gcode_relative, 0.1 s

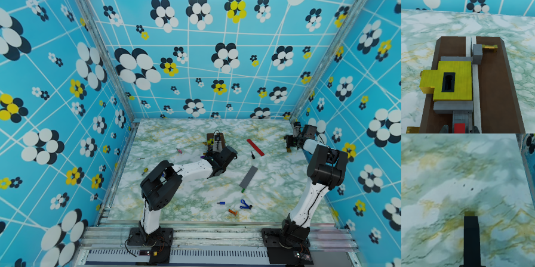R 530 -488 54, 71 -6 -70, -7 -100 2, 12. L 396 -2 135, 87 3 -50, 4 -100 0, 19. Camera -118 69 883, 64 1 -77, 1 -100 -1

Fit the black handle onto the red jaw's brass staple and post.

T1 G91 G1 X-0.2 Y2.5 Z8.4 A-0.1 B-0.1 C0.8 S0.0
T2 G91 G1 X-4.8 Y0.6 Z5.0 A0.1 B0.1 C0.1 S18.7
